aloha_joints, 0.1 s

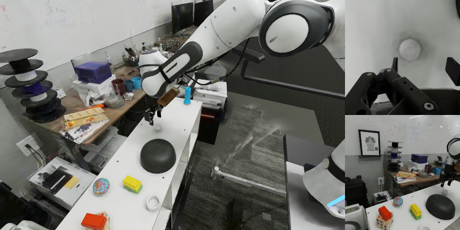R joints -4 51 -2 -83 2 133 -4, 708 -63 74, -2 2 -100, 6 100 2, 70. Camera 356 477 633, 33 -70 -63, -90 -43 0
[-0.073, 0.884, -0.031, -1.453, 0.043, 2.320, -0.072, 0.80]

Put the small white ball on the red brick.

[-0.078, 0.853, -0.034, -1.527, 0.019, 2.384, -0.126, 0.79]
